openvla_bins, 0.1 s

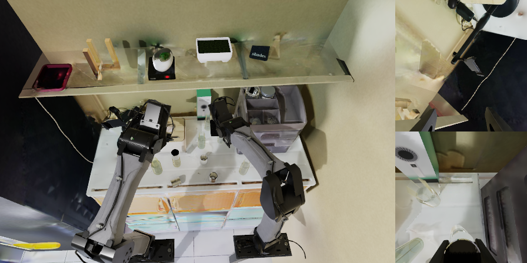R 108 -23 942, 8 -9 99, 99 -6 -9, 31. L -221 -23 718, -60 -26 76, -33 94 6, 58. Camera 903, 0 -55 -84

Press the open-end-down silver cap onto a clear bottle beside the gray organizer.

128 128 129 129 128 138 0 128 128 128 128 128 128 161
